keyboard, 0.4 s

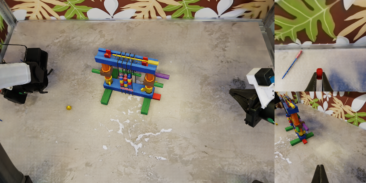R 262 534 281, -60 41 69, 76 0 65, 0. L -471 663 360, -87 50 6, 5 -3 100, 9. Camera 720, -1 88 48, 100 1 0

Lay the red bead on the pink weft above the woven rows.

L> d42 r24 w10 i2 e11 j2 x9
